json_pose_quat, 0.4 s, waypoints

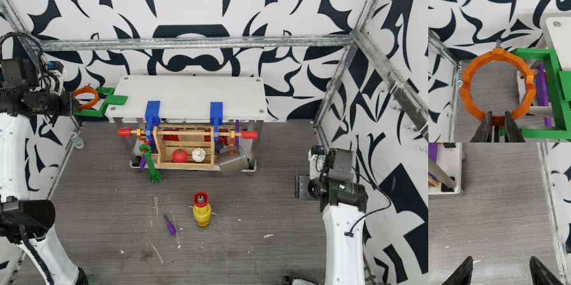R 268 -362 222, 57 -5 -82, -8 -100 1, 65. L 479 348 366, 74 -7 -67, -9 -100 1, 16. Camera -110 -83 889, 63 0 -77, -1 -100 -1
{"right": {"position": [0.268, -0.362, 0.222], "rotation": [0.016, 0.954, -0.038, 0.297], "gripper": 0.065}, "left": {"position": [0.479, 0.348, 0.366], "rotation": [0.020, 0.913, -0.039, 0.405], "gripper": 0.016}}

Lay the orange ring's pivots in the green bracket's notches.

{"right": {"rotation": [0.016, 0.954, -0.038, 0.298]}, "left": {"position": [0.473, 0.337, 0.373], "rotation": [0.017, 0.911, -0.031, 0.411], "gripper": 0.000}}
